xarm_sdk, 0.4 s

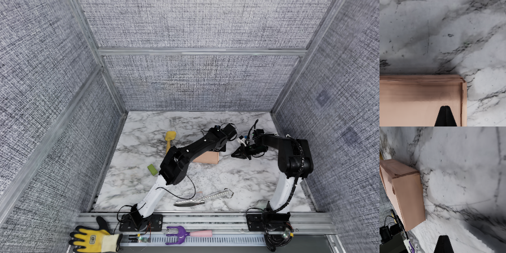R 348 -193 30, 4 77 -63, -7 -63 -77, 0. L 376 -79 74, 39 -4 -92, -10 -99 0, 0. Camera -124 72 881, 64 0 -77, 0 -100 0
right.set_servo_cartesian([347.5, -192.9, 29.8, -129.2, 1.6, -4.5])
right.set_gripper_position(0)
left.set_servo_cartesian([376.4, -78.9, 74.0, -180.0, -23.3, -5.9])
left.set_gripper_position(0)

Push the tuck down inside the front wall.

right.set_servo_cartesian([351.8, -192.3, 28.6, -128.3, 1.3, -5.0])
left.set_servo_cartesian([359.8, -90.9, 64.2, -179.2, -19.5, -5.3])
left.set_gripper_position(2)
